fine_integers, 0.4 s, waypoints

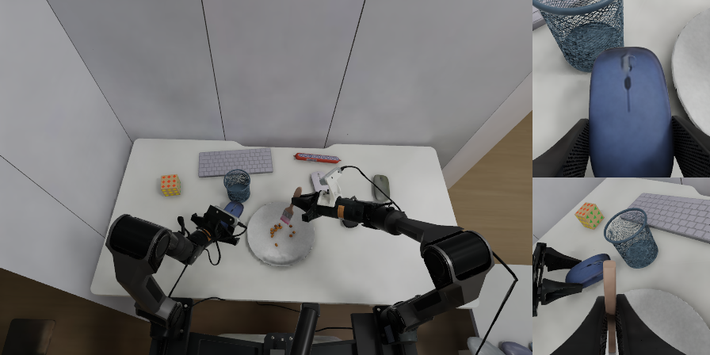R 302 -39 196, 37 83 -42, 71 -54 -45, 5. L 286 178 70, 66 -36 -66, -48 -87 -1, 56. Camera -109 46 1029, 50 1 -86, 2 -100 0
30205,-3905,19581,-20252,-6587,-9161,532,28620,17809,6980,26127,-6830,11773,5603

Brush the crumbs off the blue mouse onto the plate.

30491,-3565,19656,-20239,-6587,-9153,0,30293,23579,6412,27725,-3599,12198,1545
